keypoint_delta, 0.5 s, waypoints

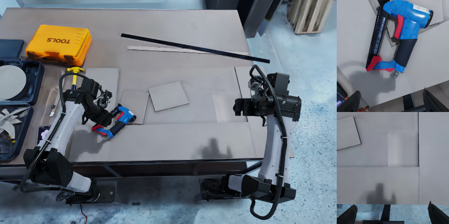R 325 675 376, -2 89 46, 100 1 2, 92. L -301 815 390, 4 99 15, 90 3 -43, 83. Camera 985, 1 89 47, 100 -1 0

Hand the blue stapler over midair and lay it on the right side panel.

L548570537472499442509507479
